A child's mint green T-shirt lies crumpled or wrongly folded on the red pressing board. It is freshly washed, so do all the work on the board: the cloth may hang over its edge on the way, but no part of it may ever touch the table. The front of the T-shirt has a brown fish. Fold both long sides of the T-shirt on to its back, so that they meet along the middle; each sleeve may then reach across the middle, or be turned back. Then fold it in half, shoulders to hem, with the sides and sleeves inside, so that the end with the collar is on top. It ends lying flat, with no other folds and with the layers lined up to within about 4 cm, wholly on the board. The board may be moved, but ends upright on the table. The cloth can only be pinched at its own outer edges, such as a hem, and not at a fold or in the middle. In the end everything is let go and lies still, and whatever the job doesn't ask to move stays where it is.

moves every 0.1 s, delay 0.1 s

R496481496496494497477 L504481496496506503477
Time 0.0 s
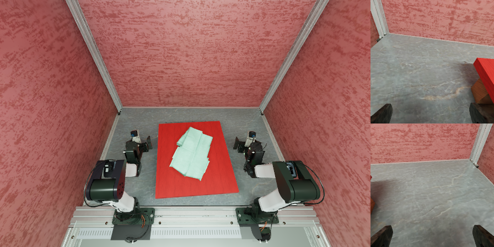C551 R595697381510530595599499490093 L437697381497531595599489507094

R493462492491488495477 L507462491492511506477
R489444489489483493465 L512443489491517509465
R485440489487480492476 L514440487489520511476
R478465481481477493479 L520467479483522510480
R474489474477475493491 L526489471479524509492
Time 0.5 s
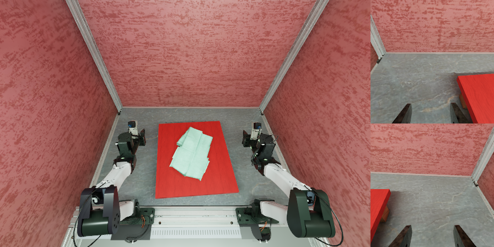C551 R592671380498531595599491506044 L440671379508532595600499492044

R469500468478473495500 L532500465480526507500
R464496466483472497500 L535496464485527506500
R461487466487471499500 L537489464489528504500
R460481467491471500500 L538483465492528503500
R460478467492471500500 L540480465494529503500
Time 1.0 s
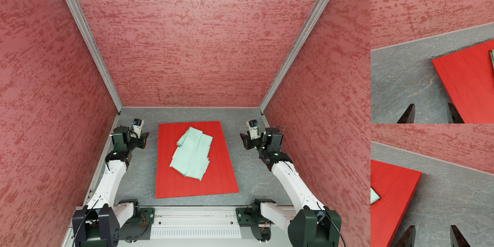C551 R582668370472550582592491538040 L451668369531549581593501463040

R459477466493471501500 L540479465495529503500
R459477465493470501500 L542478464495530502500
R458476464494470501500 L541478463495530502500
R469483472495478501500 L530484471497522501500
R471487474494479501500 L527488473496520501500
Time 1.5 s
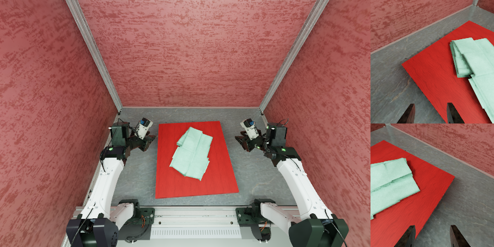C551 R569659360448554566576493565040 L464658359553553566577503436040

R474490475494481501500 L525491474495519501500
R474487476494481501500 L526487476496519500500
R480488481497486502500 L519488481498515500500
R483488483497487502500 L517491482498513499500
R485490484497489502500 L515492483498511499500
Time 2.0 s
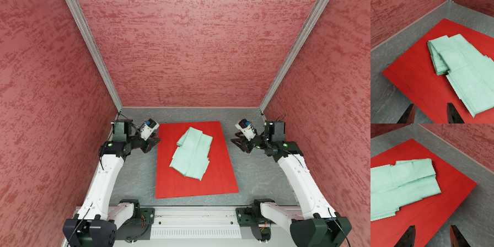C551 R563657355438557554563497577040 L470656353562557554565501424040

R485488485497489502500 L516490484498511499500
R486488486498490502500 L514489486499510499500
R487489487498491502500 L512490488499510499500
R487489487498491502500 L512491488499509499500
R488489487498491502500 L512491488499509499500
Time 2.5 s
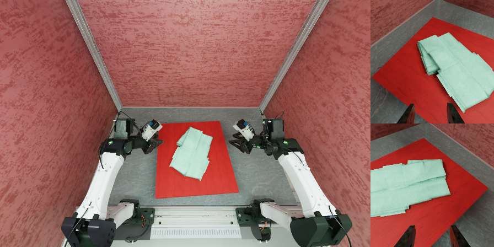C551 R559655352433558546556499583040 L473654350566559547558500419040

R488488488498491502500 L512490487499509499500
R490490490499493502500 L509491490500507498500
R492492491499495502500 L507493492500506498500
R494493492499496502500 L506494493500504498500
R495493493499496502500 L506494493500504498500
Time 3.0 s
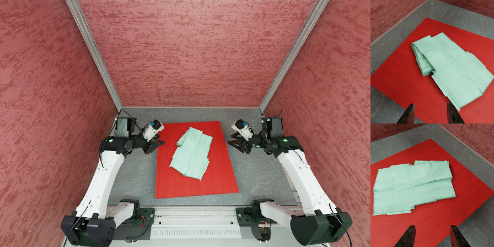C551 R557654350431559543552499585040 L475653349567559544554500416040

R495493493499497502500 L505494494500504498500
R495492494499497502500 L505494494500504498500
R496493495500497502500 L504494495500503498500
R497495497 L503496497
R498499498 L502498498
